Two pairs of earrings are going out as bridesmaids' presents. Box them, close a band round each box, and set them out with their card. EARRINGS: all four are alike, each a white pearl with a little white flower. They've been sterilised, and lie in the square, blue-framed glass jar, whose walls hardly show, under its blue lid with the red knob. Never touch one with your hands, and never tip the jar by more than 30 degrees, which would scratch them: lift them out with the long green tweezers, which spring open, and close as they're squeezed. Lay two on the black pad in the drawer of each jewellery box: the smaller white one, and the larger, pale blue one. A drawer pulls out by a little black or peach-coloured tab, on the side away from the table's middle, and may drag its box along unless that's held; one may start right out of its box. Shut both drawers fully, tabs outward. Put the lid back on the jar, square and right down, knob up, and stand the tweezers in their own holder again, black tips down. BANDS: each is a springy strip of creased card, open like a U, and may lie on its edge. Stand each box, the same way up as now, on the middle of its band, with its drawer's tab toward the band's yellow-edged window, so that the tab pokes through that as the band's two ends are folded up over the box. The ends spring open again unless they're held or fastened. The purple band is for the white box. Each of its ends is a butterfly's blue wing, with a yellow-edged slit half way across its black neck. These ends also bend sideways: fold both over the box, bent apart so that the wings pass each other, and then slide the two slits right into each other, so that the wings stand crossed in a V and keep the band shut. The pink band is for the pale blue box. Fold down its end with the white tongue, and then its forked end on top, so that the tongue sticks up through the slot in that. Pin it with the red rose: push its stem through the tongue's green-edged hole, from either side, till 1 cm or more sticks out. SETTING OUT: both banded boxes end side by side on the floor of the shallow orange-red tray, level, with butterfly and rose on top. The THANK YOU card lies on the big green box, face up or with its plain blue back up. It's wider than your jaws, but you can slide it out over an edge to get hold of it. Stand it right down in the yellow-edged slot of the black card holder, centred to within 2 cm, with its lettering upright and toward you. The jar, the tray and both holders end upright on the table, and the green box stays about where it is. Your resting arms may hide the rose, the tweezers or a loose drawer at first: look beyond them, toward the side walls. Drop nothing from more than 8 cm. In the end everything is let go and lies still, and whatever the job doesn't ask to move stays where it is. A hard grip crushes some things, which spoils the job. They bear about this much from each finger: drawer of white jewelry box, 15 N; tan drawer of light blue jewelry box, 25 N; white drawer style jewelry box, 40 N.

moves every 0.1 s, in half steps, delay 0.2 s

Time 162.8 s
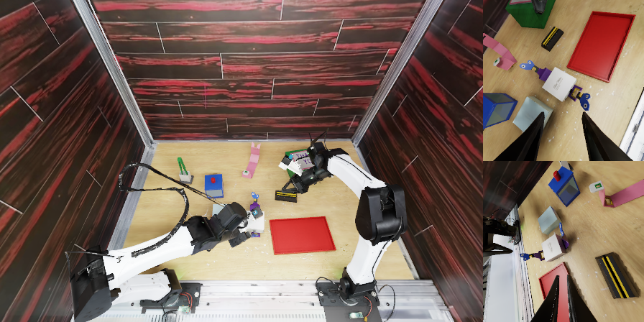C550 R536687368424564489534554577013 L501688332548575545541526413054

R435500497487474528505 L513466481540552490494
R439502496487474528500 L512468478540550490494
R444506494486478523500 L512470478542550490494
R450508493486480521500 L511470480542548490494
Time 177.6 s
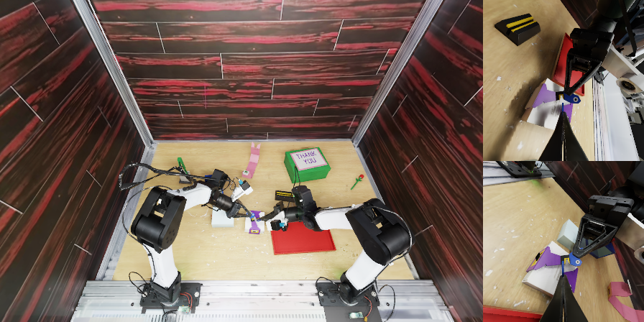C550 R516706347409540506478439576002 L507703349584551479519437425002

R500490508503504503500 L499506496
R500490506504504501500 L500506494
R498490506504504501500 L500506494
R498490506504504501500 L500506494
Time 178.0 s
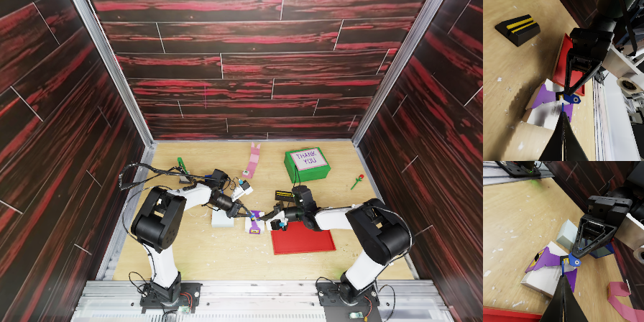C550 R516705347408540506478438576002 L507703349584551479519437425002

R500490506504504501500 L497506495
R500490506504504501500 L498506493
R500490506504504501500 L498506493
R500492506504504501500 L500504494
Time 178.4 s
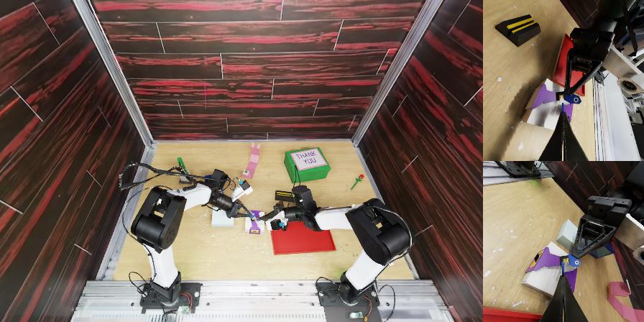C550 R516705347408540506478438576002 L507704349584550479520437425002

R500490506504504501500 L499504496
R500492506504504501500 L499504496
R500492506506504502500 L499504496
R500492506506504502500 L499504496
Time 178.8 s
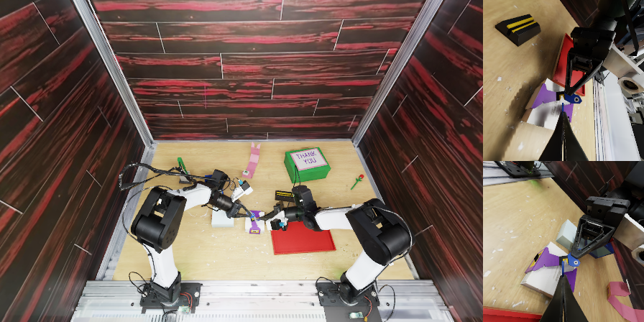C550 R516705347408540506478439576002 L507704349584550479520437425002

R500492506506504502500 L499504496
R500494506506504502500 L499504496
R500494506506504502500 L499504496
R501496504 L497504495
R501496502 L499504496
R501498502 L500504494
L500504494
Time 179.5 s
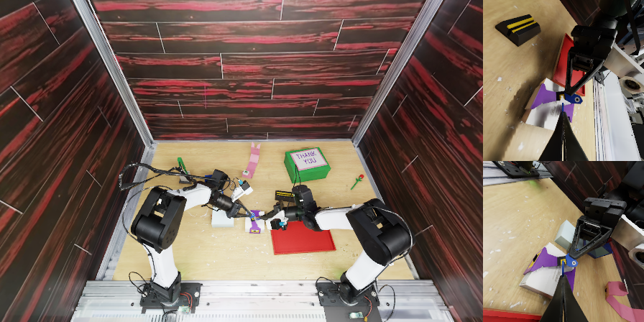C550 R516704348408539507479438575002 L507704349584550479520437425002

L499504496
R502504499 L499502496
R502504499 L499502496
L499502496
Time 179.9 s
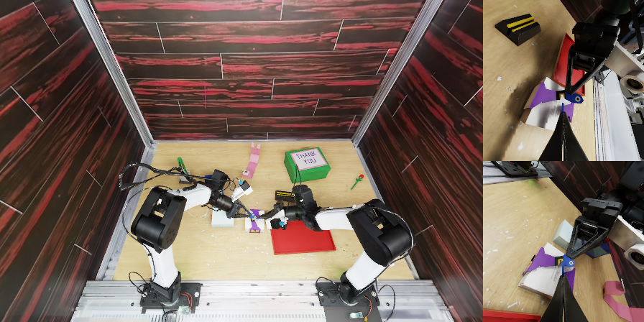C550 R516704348408539508480437575002 L507704349584550479520437425002

L499502496
L499502496
L499502496
hold
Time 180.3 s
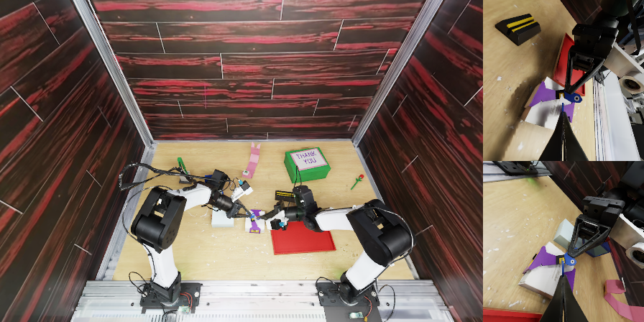C550 R516704348408539509480436575002 L507704349584551479520436426002

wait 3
R496500493502502499500 L504494501495508497500
R491502487504506499500 L508490502491514496500
R488502489509510498500 L509490504490518497500
R491502496511514499500 L507488504490518497500
R492500500510516501500 L505488503492518498500
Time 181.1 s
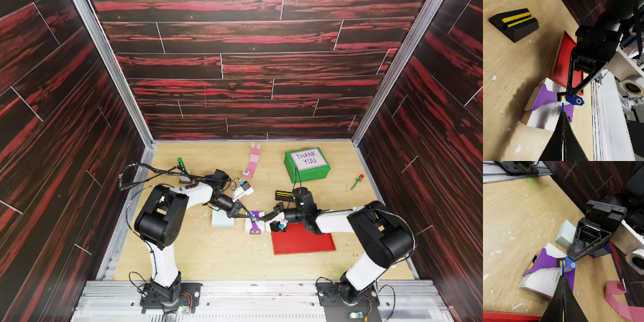C550 R515705346409540511481435574002 L508704349583549473517432428002

R494500498510516501500 L505490503492518498500
R496498501506512500500 L503492503496514499500
R496498501504506501500 L500492500501508498500
R501498504 L496496501504504501500
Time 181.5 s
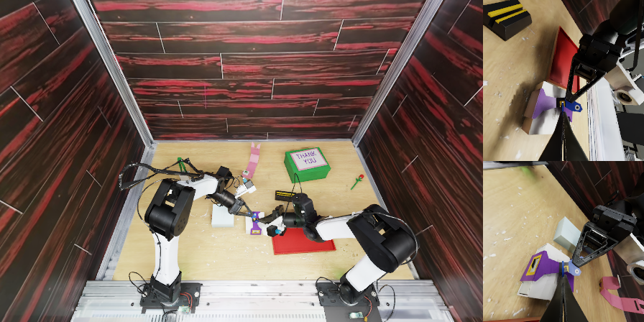C550 R515705346411540521486431571002 L509704349580547464511428432002

R504500507500504500500 L495500503505500503500
R504500507 L495500503
R504500507 L495500503
R504502507 L496500501
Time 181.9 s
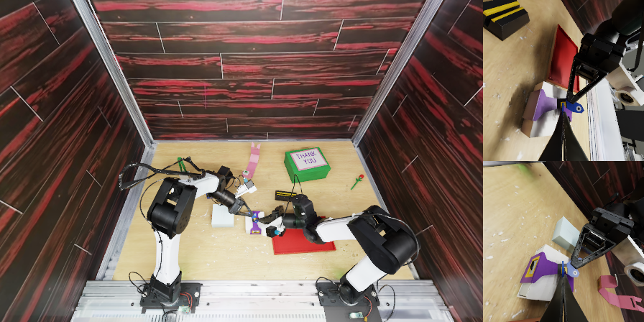C550 R514705346411539521487431571002 L509704349580547463510429431002

R505502505 L496500501
R505502505 L496500501
R505502505 L496498501
R505502505 L496498501
R505502505 L496498501
R503502505 L496496501
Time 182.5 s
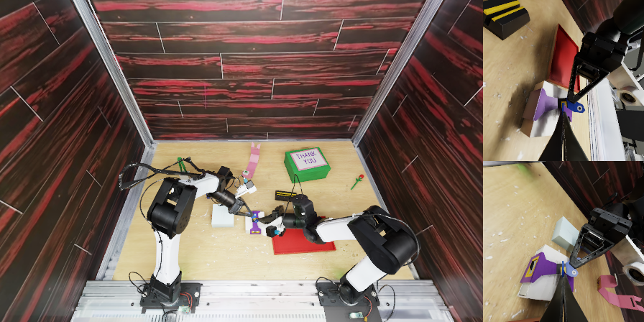C550 R514705346411539522487431571002 L509705349580548464511429431002

R503502505 L498496501
R503502503 L498496501
R503502505 L498496501
R501502502 L498496501
R501502502 L498496501
R503502503 L498494501
R503502505 L498494501
R503502505 L499494502
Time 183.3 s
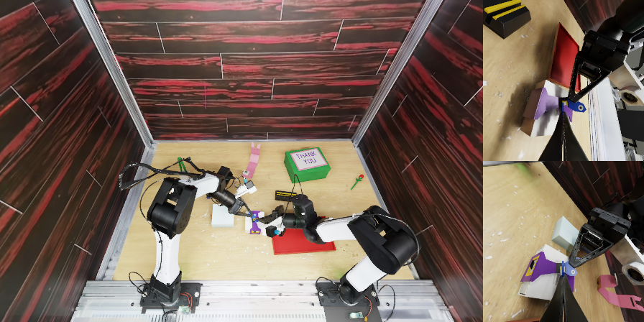C550 R514705346411539522487431571002 L508705349580549464512429430002

R503502503 L499492502
R503502503 L499492502
R501502502 L499492502
L499492502
R501502504 L499492502
R503502505 L499494502
R503502505 L500494500
R503502505
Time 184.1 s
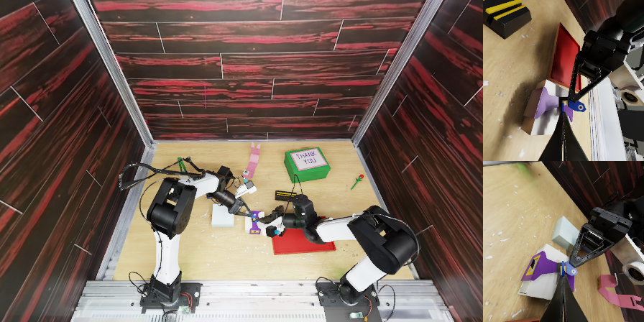C550 R514705346411539522487431571002 L508705350580549464512430430002

R501502502
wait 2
R503500503
R503500505
R501502502
R501508502
R501516502496500499500
R501516502
R501516502
R498508508498500499500
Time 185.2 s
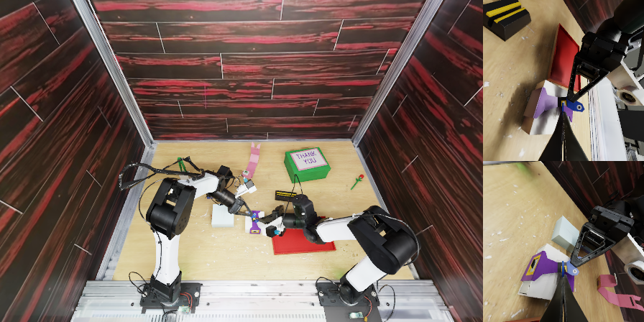C550 R514705346411539522487431571002 L508704350580549464511430429002

R494500515500500500500
R494498515
R494494515
R498496506
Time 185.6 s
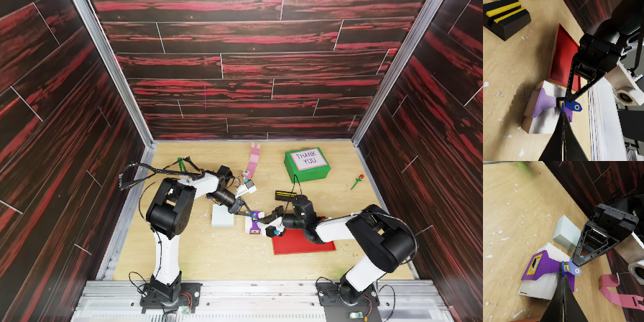C550 R514705346411539522487431571002 L508704350580549464512430429002

R502498499 L501500498
hold
hold
hold
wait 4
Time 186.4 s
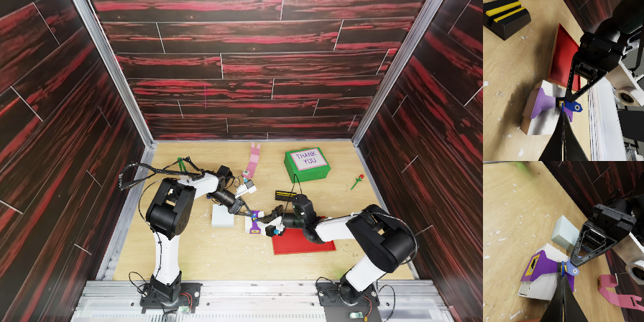C550 R514705346411539522487431571002 L508704349580549464512430430002

hold
hold
hold
hold
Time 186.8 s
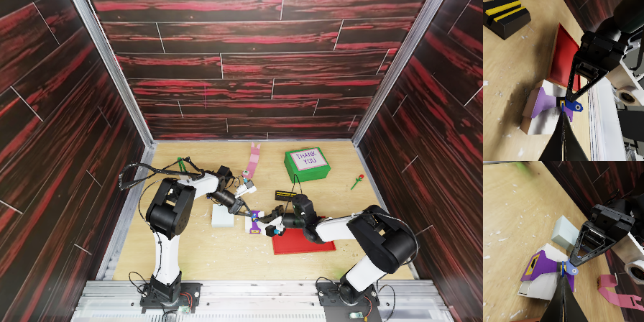C550 R514705346411540522487431571002 L508704349580549464512430430002

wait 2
R493500496502502501500 L505506505500508500500
R488500491502506501500 L511512507502516499500
R486498492504512501500 L512512509500520500500
R485494496504516501500 L509522504498520501500
R481496493504516501500 L508522500496520501500
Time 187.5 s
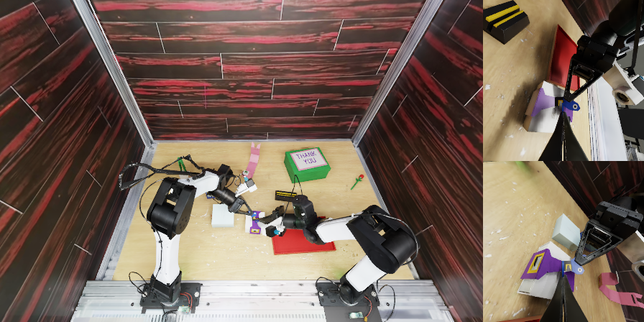C550 R515706346412540526489431571002 L509703351578549462509430429002

R483496494502516501500 L508518500498520501500
R483496495500520500500 L510514503499524502500
R481496495498524499500 L510514503501528502500
R479496494498526501500 L511514499500530500500
